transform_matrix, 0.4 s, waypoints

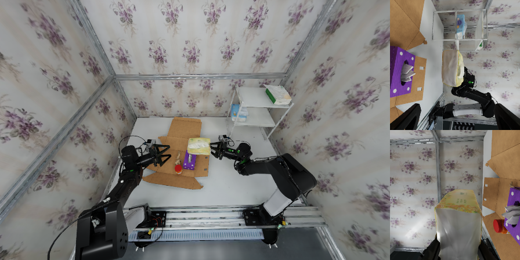R 323 -33 183, 33 94 5, -3 6 -100, 37. L 283 196 201, 45 -89 -8, 1 -9 100, 90. Camera -56 59 788, 64 -1 -77, -2 -100 1
right matrix: 0.945 -0.028 0.326 0.323 -0.324 0.063 0.944 -0.033 -0.047 -0.998 0.050 0.183; gripper: 0.037
left matrix: 0.893 0.010 0.451 0.283 0.450 -0.087 -0.889 0.196 0.030 0.996 -0.083 0.201; gripper: 0.090

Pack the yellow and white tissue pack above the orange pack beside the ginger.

right matrix: 0.995 0.009 0.100 0.329 -0.100 0.088 0.991 0.019 0.001 -0.996 0.088 0.188; gripper: 0.032
left matrix: 0.903 -0.009 0.429 0.280 0.426 -0.087 -0.900 0.192 0.046 0.996 -0.075 0.201
